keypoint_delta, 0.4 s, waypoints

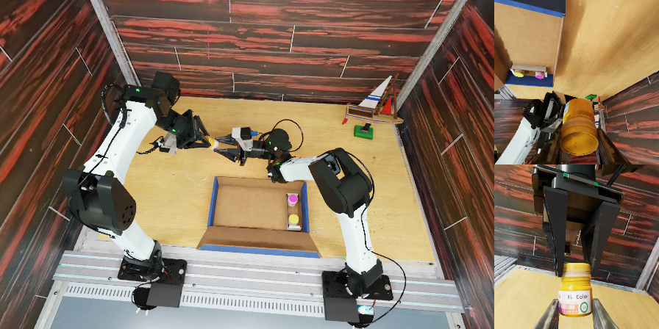R -83 659 504, -99 -15 2, 6 -23 97, 31. L -116 630 499, 60 79 15, -19 -3 98, 31. Camera 883, 1 84 55, 100 -1 0

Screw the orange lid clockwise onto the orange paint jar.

R500500500501497512499503488 L503507502501501485496500509
